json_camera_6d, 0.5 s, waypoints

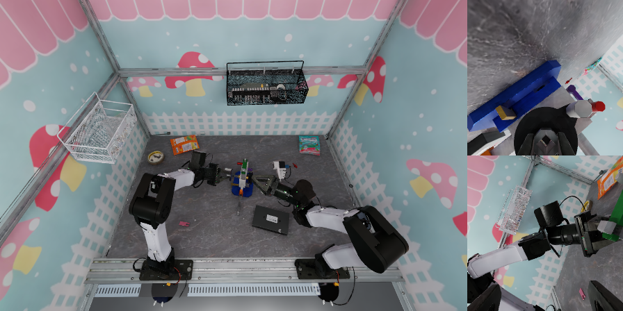R 86 97 770, -90 -39 21, 9 30 95, 78. L -34 97 953, 78 11 62, 13 -99 1, 20. Camera 876, 0 -63 -78
{"right": {"position": [0.086, 0.097, 0.770], "rotation": [0.432, -0.871, 0.233, 0.095, 0.301, 0.949], "gripper": 0.078}, "left": {"position": [-0.034, 0.097, 0.953], "rotation": [-0.612, -0.073, 0.788, 0.133, -0.991, 0.012], "gripper": 0.020}}

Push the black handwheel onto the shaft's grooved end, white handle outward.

{"right": {"position": [0.086, 0.097, 0.770], "rotation": [0.430, -0.872, 0.233, 0.097, 0.301, 0.949], "gripper": 0.079}, "left": {"position": [-0.031, 0.097, 0.952], "rotation": [-0.611, -0.072, 0.788, 0.134, -0.991, 0.014], "gripper": 0.007}}
